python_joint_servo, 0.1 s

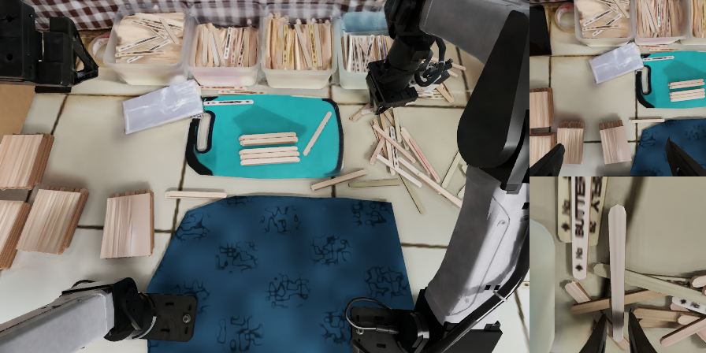R joints 3 132 103 -62 2 77, 440 -210 18, 0 -2 -100, -96 -28 1, 18. L joints 12 77 94 -82 6 11, 276 271 299, 45 0 -89, -1 -100 0, 92. Camera 53 2 555, 36 4 -93, 6 -100 -2
right.servo_j([0.056, 2.301, 1.800, -1.078, 0.029, 1.343])
right.gripper.move(0.018)
left.servo_j([0.203, 1.336, 1.640, -1.428, 0.101, 0.195])
left.gripper.move(0.092)

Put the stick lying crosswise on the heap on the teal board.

right.servo_j([0.054, 2.303, 1.780, -1.067, 0.021, 1.342])
right.gripper.move(0.019)
